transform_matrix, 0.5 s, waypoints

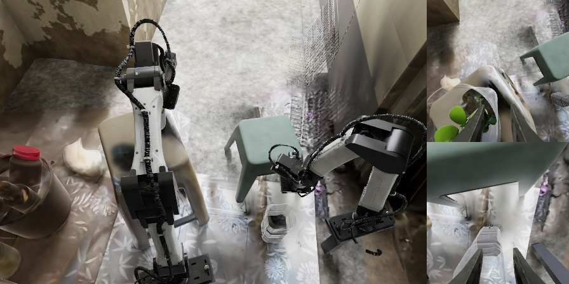R 207 -163 256, 26 -9 -96, -28 -96 1, 39. L 438 215 613, 52 -20 -83, -50 -86 -11, 33. Camera -163 238 1264, 53 -15 -84, -27 -96 0
right matrix: 0.923 -0.280 0.265 0.207 -0.265 -0.960 -0.090 -0.163 0.280 0.013 -0.960 0.256; gripper: 0.039
left matrix: 0.689 -0.501 0.524 0.438 -0.471 -0.859 -0.201 0.215 0.551 -0.108 -0.827 0.613; gripper: 0.033

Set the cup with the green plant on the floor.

right matrix: 0.919 -0.287 0.271 0.206 -0.273 -0.958 -0.090 -0.164 0.285 0.009 -0.958 0.256; gripper: 0.040
left matrix: 0.697 -0.496 0.518 0.438 -0.468 -0.862 -0.195 0.215 0.543 -0.106 -0.833 0.613; gripper: 0.010
